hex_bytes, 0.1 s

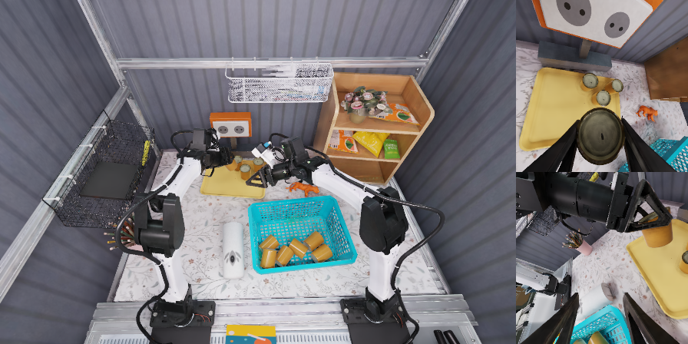R -29 653 501, -92 40 0, 25 56 79, 59. L -135 689 639, 37 67 64, 90 -42 -9, 51. Camera 873, -1 77 63, 100 1 0

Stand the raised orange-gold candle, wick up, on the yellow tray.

7BB7C58087CA7C687D5A180A78485388B80785DE32
